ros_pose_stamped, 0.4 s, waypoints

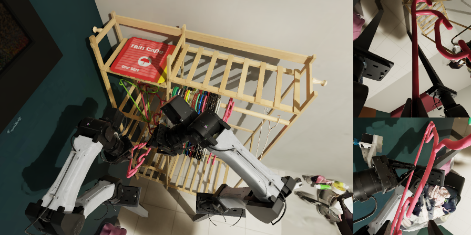R 116 51 319, -8 65 -76, -11 -76 -64, 43. L 117 158 193, 0 -29 -96, 64 -74 22, 7. Camera -121 -35 921, 51 3 -86, 8 -100 1
right_pose: {position: {x: 0.1157, y: 0.0505, z: 0.3195}, orientation: {x: -0.936, y: 0.040, z: 0.055, w: 0.345}}
right_gripper: {position: 0.0434}
left_pose: {position: {x: 0.1167, y: 0.1585, z: 0.1930}, orientation: {x: 0.931, y: 0.334, z: -0.052, w: 0.138}}
left_gripper: {position: 0.0074}

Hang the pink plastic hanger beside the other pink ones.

right_pose: {position: {x: 0.1086, y: 0.0757, z: 0.2902}, orientation: {x: -0.901, y: 0.232, z: 0.123, w: 0.345}}
right_gripper: {position: 0.0435}
left_pose: {position: {x: 0.1169, y: 0.1585, z: 0.1930}, orientation: {x: 0.931, y: 0.334, z: -0.052, w: 0.138}}
left_gripper: {position: 0.0000}
